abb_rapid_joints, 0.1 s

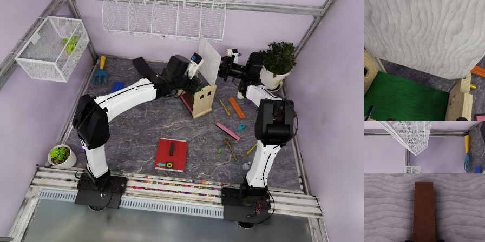R joints 4 118 83 36 -69 92, 507 -112 266, 31 95 0, 0 -1 -100, 18. L joints -40 107 92 -19 0 -2, 423 -51 238, 63 -54 -56, -63 -78 5, 47. Camera -160 -30 888, 50 3 -87, 10 -100 2
T_ROB_R: MoveAbsJ [4.2,117.8,83.4,36.2,-69.3,91.9], vmax, fine, tool0;
T_ROB_R: g_MoveTo 17.8;
T_ROB_L: MoveAbsJ [-40.0,106.7,92.4,-19.3,-0.1,-2.5], vmax, fine, tool0;
T_ROB_L: g_MoveTo 46.7;

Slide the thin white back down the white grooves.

T_ROB_R: MoveAbsJ [4.2,119.0,82.5,40.1,-69.7,94.7], vmax, fine, tool0;
T_ROB_R: g_MoveTo 0.0;
T_ROB_L: g_MoveTo 47.4;
